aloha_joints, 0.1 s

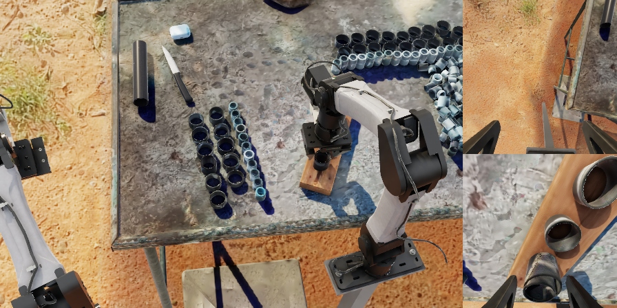R joints 6 91 63 -60 1 15, 270 -279 65, 0 0 -100, -15 -99 0, 55. L joints 13 78 98 -83 6 10, 281 362 295, 46 1 -89, 3 -100 0, 92. Camera -361 130 1255, 50 -15 -86, -28 -96 0
[0.229, 1.354, 1.717, -1.453, 0.104, 0.179, 1.00, 0.101, 1.597, 1.092, -1.050, 0.014, 0.260, 0.60]

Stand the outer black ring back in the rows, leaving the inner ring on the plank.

[0.229, 1.354, 1.717, -1.453, 0.104, 0.179, 1.00, 0.099, 1.587, 1.083, -1.048, 0.006, 0.258, 0.59]
